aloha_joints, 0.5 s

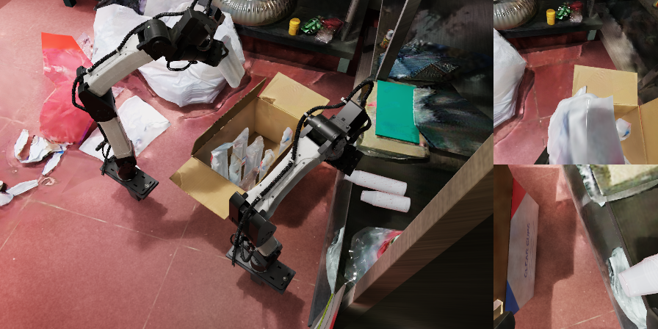R joints -13 76 99 -85 -7 -10, 272 -322 461, 48 0 -88, -2 -100 -1, 94. L joints -39 91 120 -70 -27 -30, 342 101 559, 81 -7 -58, 0 -99 12, 30. Camera -335 -450 1314, 44 30 -84, 57 -82 1
[-0.683, 1.586, 2.089, -1.213, -0.478, -0.521, 0.32, -0.228, 1.335, 1.731, -1.479, -0.114, -0.178, 1.00]

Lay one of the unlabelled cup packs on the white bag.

[-0.550, 1.393, 1.793, -1.183, -0.547, -0.380, 0.00, -0.228, 1.335, 1.731, -1.479, -0.114, -0.178, 1.00]
